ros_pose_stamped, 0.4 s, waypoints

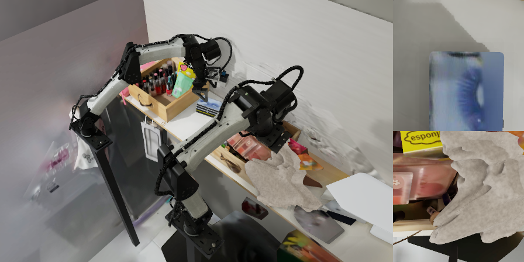R 269 -358 306, 47 -1 -88, -3 -100 0, 94. L 460 26 116, 12 -38 -92, -95 -30 0, 94. Camera -293 -592 1014, 47 44 -77, 68 -73 0
right_pose: {position: {x: 0.2692, y: -0.3581, z: 0.3064}, orientation: {x: 0.971, y: -0.016, z: 0.240, w: 0.003}}
right_gripper: {position: 0.0939}
left_pose: {position: {x: 0.4596, y: 0.0265, z: 0.1157}, orientation: {x: 0.790, y: -0.579, z: 0.162, w: 0.119}}
left_gripper: {position: 0.0936}

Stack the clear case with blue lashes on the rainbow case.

right_pose: {position: {x: 0.2692, y: -0.3580, z: 0.3064}, orientation: {x: 0.971, y: -0.015, z: 0.240, w: 0.003}}
right_gripper: {position: 0.0940}
left_pose: {position: {x: 0.4219, y: 0.0535, z: 0.1675}, orientation: {x: 0.792, y: -0.584, z: 0.138, w: 0.110}}
left_gripper: {position: 0.0937}
